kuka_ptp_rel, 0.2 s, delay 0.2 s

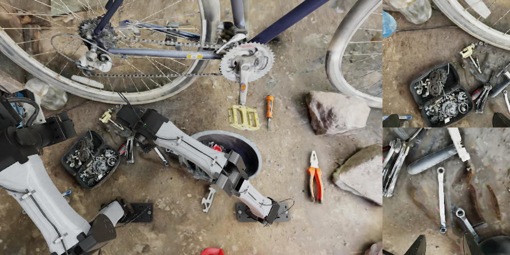R joints 59 135 137 -84 2 23, 254 149 133, 10 10 -99, 58 -81 -2, 39. L joints 34 77 98 -83 7 12, 243 405 306, 46 17 -87, 36 -93 0, 92. Camera 50 19 910, 31 -1 -95, -1 -100 1

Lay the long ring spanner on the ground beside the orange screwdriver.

R: PTP_REL {A1 -0.05, A2 0.36, A3 -1.74, A4 1.59, A5 -0.01, A6 0.17}
R: GRIP(39.5)
